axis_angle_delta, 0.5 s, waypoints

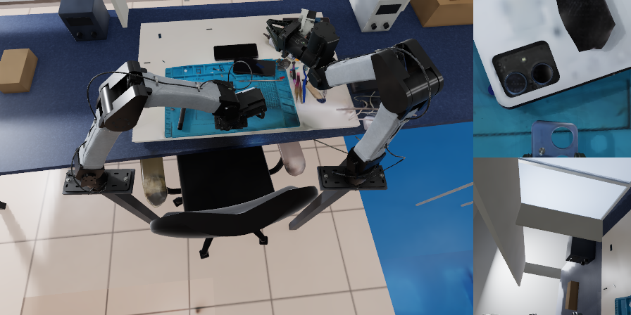R 413 -140 233, 72 69 3, 17 -13 -98, 23. L 202 -17 27, 41 -1 -91, 5 -100 4, 26. Camera -281 -17 815, 40 -2 -91, -2 -100 1

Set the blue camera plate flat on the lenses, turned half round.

right position: 0.0 0.0 0.0; gripper: 2.4
left position: 0.2 -0.7 2.7; rotation: -0.84 -0.54 0.00 3.1; gripper: 2.0
